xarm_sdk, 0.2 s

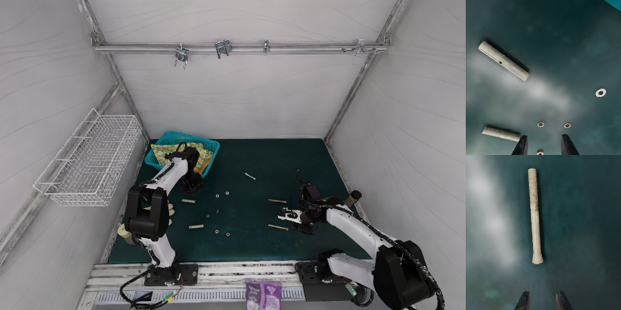R 171 -213 49, 7 25 -96, 96 -30 0, 22. L 312 226 98, -1 -9 -100, 55 -83 7, 27. Camera -126 68 882, 65 -2 -76, -2 -100 1
right.set_servo_cartesian([171.0, -212.7, 49.0, -179.7, -15.4, 72.7])
right.set_gripper_position(198)
left.set_servo_cartesian([312.2, 226.3, 98.2, 175.7, 3.3, 33.5])
left.set_gripper_position(245)

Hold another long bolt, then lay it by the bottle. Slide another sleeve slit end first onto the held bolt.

right.set_servo_cartesian([169.6, -200.5, 42.8, -179.6, -14.2, 75.7])
right.set_gripper_position(201)
left.set_servo_cartesian([312.7, 238.1, 82.2, 177.7, 2.8, 48.6])
left.set_gripper_position(254)
